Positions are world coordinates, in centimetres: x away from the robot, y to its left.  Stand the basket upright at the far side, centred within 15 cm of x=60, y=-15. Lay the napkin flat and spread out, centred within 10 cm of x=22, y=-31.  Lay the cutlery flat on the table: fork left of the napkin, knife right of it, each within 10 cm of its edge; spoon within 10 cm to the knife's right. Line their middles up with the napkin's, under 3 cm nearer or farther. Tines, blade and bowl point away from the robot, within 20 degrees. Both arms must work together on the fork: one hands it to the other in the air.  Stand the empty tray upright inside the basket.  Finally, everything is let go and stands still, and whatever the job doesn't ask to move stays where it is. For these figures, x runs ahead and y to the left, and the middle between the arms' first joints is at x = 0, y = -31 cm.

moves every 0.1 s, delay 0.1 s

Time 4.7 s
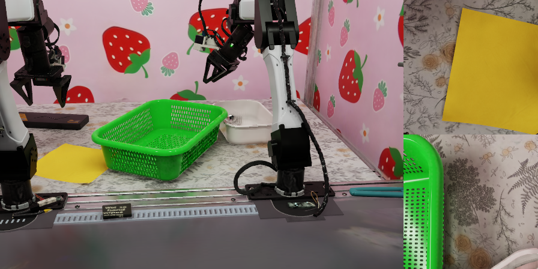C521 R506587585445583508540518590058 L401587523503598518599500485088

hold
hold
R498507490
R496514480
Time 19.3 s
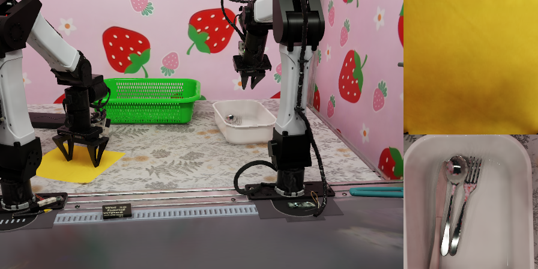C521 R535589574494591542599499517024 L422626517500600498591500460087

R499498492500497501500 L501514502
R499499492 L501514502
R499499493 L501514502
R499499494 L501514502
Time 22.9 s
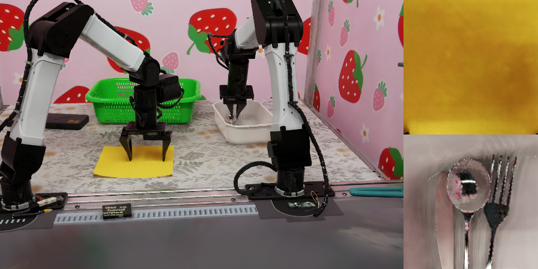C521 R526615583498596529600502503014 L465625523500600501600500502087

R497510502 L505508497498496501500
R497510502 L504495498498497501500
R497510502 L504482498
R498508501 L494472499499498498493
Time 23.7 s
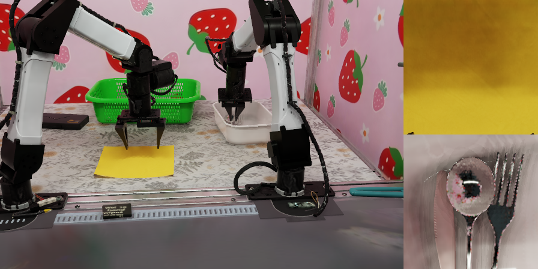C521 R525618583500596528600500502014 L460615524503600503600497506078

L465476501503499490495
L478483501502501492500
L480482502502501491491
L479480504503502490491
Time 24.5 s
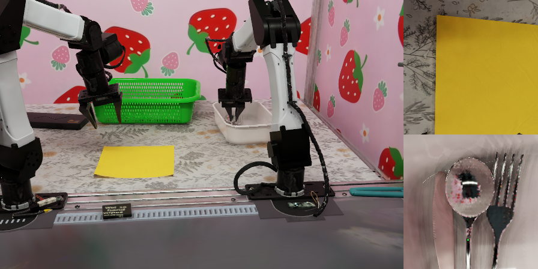C521 R525618583500596528600500502014 L438601527517598512597481512059

L482483501502503490495
L483483503503502491500
L491487501503503492500
L495489500502504493494
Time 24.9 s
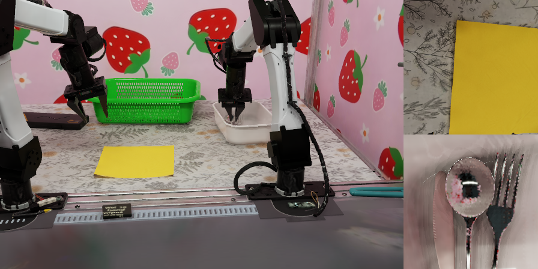C521 R525618583500596528600500502014 L430596527523596514596475513054

L496491501502503493494
L497491502502502494500
L498490502502502494500
L499490502502502494500
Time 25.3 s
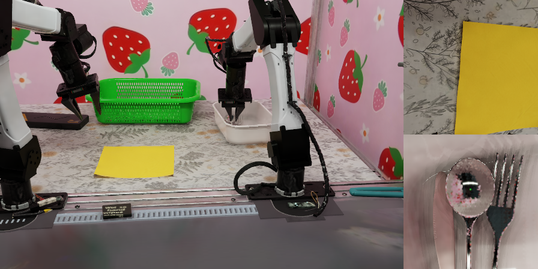C521 R525618584500596528600500502014 L428595526525596514595473513049

L498489503503502494500
L498489504504502494500
L501489505504502495500
L504491505503502495500
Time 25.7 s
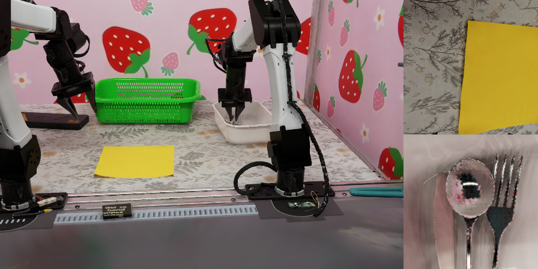C521 R525618584500596528600500502014 L425594526527595514595471513049

L506492504503502496500
L506492505503501496500
L505493506503501496500
L505493506503501496500
L506492506503501496500
L505492506503501496500
L505493506503501496500
L505493506503501496500
L506492506503501496500
L506492506503501496500
L505492506503501496500
L506492506503501496500
L506492506503501496500
L505492507503501496500
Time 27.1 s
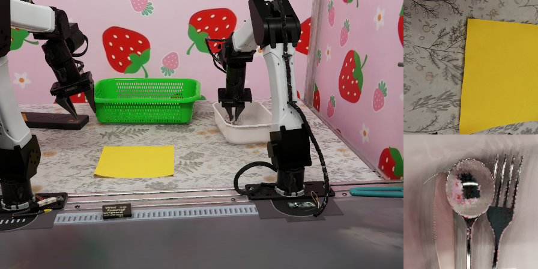C521 R525618584500596528600500502014 L425594525528595513595470512049

L505492507503501496500
L505492507503501496500
L506492507503501496500
L506492507503501496500
L505493507503500497500
L504493507504500497500
L504493507504500497500
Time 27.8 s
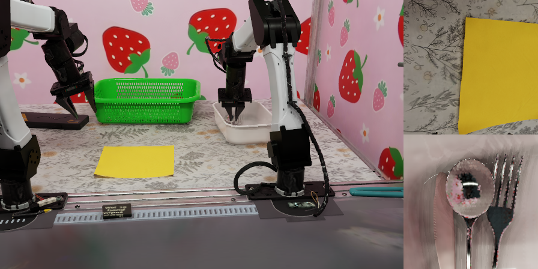C521 R525618584500596528600500502014 L425594525529595513594469512049

L504493507503500497500
L504493507503500497500
L504493507504500497500
R500505500 L504493507504500497500
R500510500500499500500 L504493507504500497500
R500516499 L504493507504500497500
R500520497 L504493507504500497500
R501522495 L504494507503500498500
R501520495 L503495506
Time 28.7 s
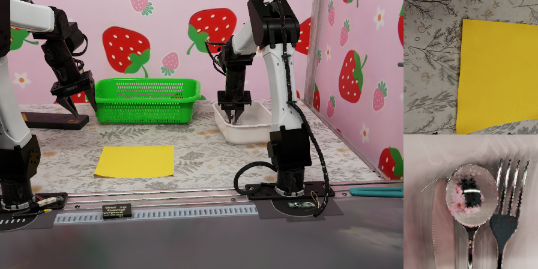C521 R525622584500596529600500502014 L426593526531594514594468511049

R501517496 L502496504
R501512496 L501498503
R501512496 L501498502
R501513495 L501498502
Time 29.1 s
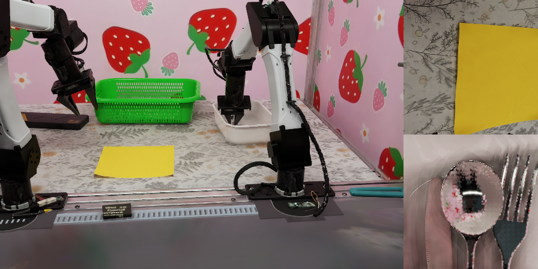C521 R525624585499595530600500502014 L426592527531594515594467511049

R501516494 L501498502
R502516493 L501498502
R502515493498499500486 L501498502
R502515492497499500486 L501499502
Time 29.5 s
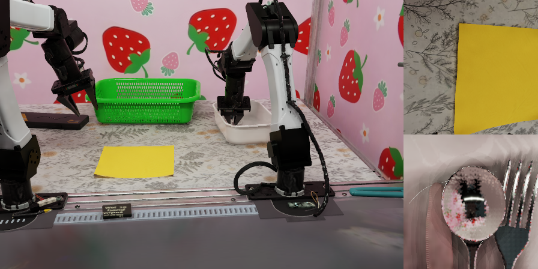C521 R525625586500595531600500502010 L426592527531594515594467511049

R501515490496499500500
R501515490496499500500
R501515490496499501500
R501515490496499501496
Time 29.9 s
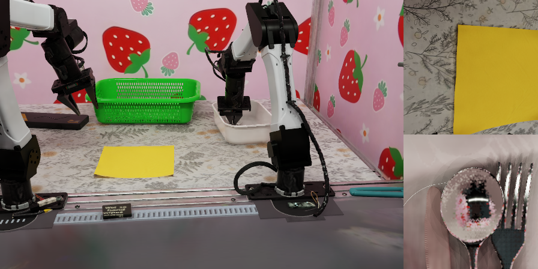C521 R525625586500595532600500501005 L426592527531594516594467511049

R501515490496499501496
R501515490496499501496
R501515490496499501496
R501515490496499501496
R501515490496499500496
R501515490496499500496
R501515490496499501496
R501515490496499501496
R501515490496499500496
R501515490496499500496
R501505492496499500496
R502495494496499500496
R502481496496498501496
R503469498496498501496
R504451497497498501496
R505438492497497500496
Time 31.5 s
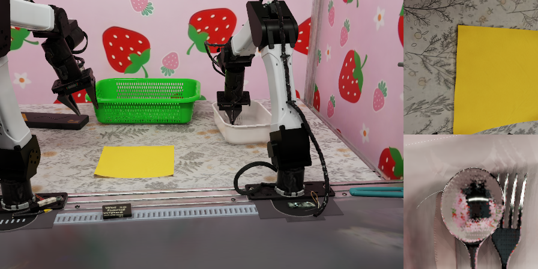C521 R524620587500595531600500502005 L426592527531594516594467511049

R503429480498496500496
R501425469498496501496
R497447455497496501496
R492471447496496500496
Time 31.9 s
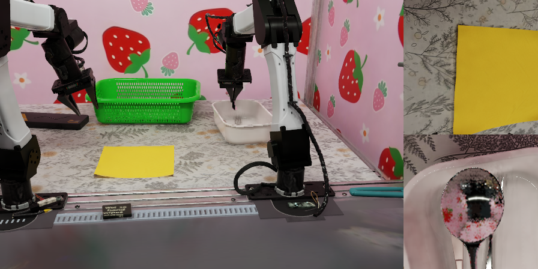C521 R524601586499595532600500503005 L426592527531594516594467511049

R487492442495496500496
R491501455495498500496
R493501460
R493499461
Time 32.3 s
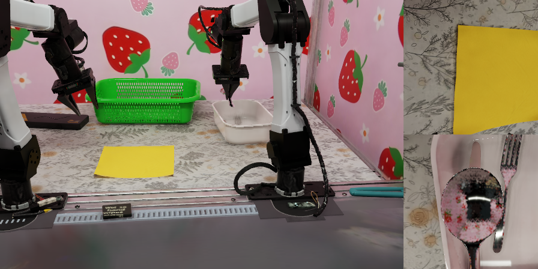C521 R520597572498596528600500509005 L426592527531594516594467511049

R490500454501500500496
R492496467
R493496470503501501496
R493499468502502501496
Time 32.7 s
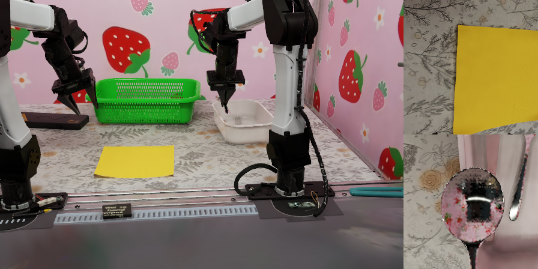C521 R516598559497596527599500511005 L426592527531594516594467511049

R491503459
R493500468
R494500469502503501496
R495503467502503500496
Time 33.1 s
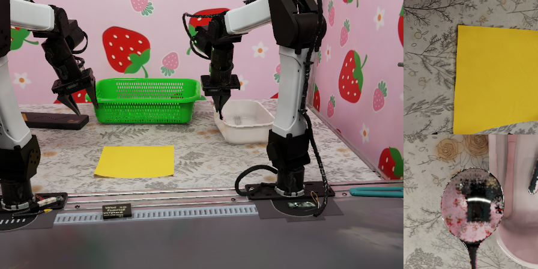C521 R512599549496596527599500513005 L426592527531594516594467511049

R492506458
R495503469
R498511474502503500496
R501521475501504500496
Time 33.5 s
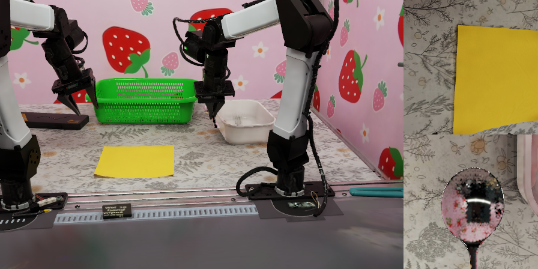C521 R507600538496596528599500514005 L426592527531594516594467511049

R500529472501503499496
R499533483502503500496
R500532495503503502496
R502528503504504502496
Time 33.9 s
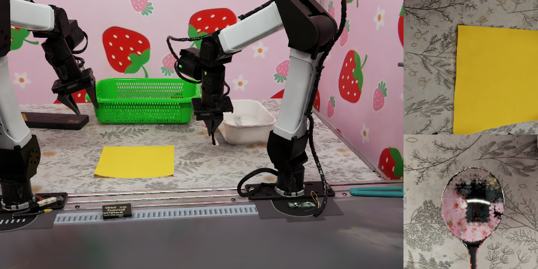C521 R507610529498597526599498514005 L426592527531594516594467511049

R501525505503503501496
R501523505503502501496
R502521503
R504515502
